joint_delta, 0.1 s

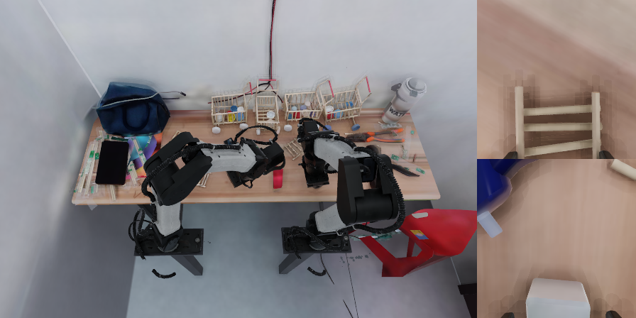R joints 6 82 39 -49 15 93, 201 -253 19, 0 -26 -97, -100 -6 1, 56. L joints -58 104 60 -46 -26 -88, 225 12 20, 37 23 -90, 51 -86 -1, 50. Camera -193 18 894, 48 -1 -88, -1 -100 0

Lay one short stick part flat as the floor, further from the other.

R500500500500500500464 L500500500500500500490
